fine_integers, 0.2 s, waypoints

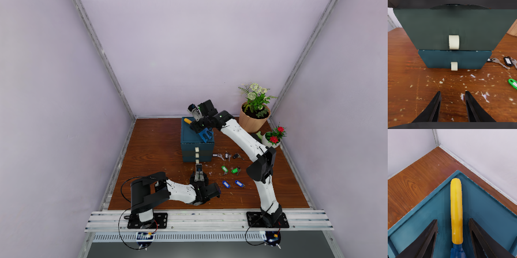R 440 64 251, 49 50 -71, 71 -71 0, 49. L 234 44 53, 90 5 -42, 5 -100 -1, 44. Camera -115 65 867, 65 0 -76, 0 -100 -1
43960,6398,25085,-24603,-10223,-10062,4921,23397,4377,5299,-26185,-567,-16638,4382

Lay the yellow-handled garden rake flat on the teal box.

42520,4641,27125,-24874,-10237,-9818,4952,23387,4366,5284,-26218,-665,-16553,4394
